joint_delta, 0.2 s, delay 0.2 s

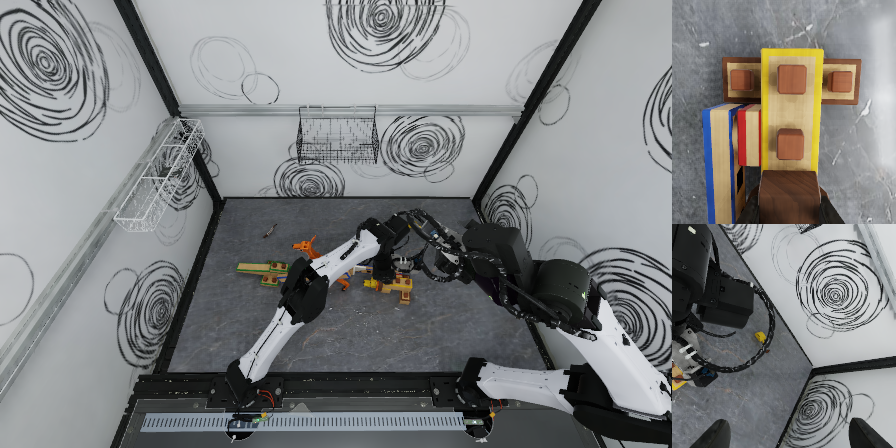R joints 52 63 97 -73 40 -28, 226 -187 412, 88 7 -48, 44 -53 72, 67. L joints -49 140 133 -72 12 47, 312 -109 81, -3 -28 -96, -99 13 -1, 30. Camera -126 65 886, 64 -1 -77, 0 -100 1

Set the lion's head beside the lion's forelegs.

R500500500500500500501 L499491484511498499533
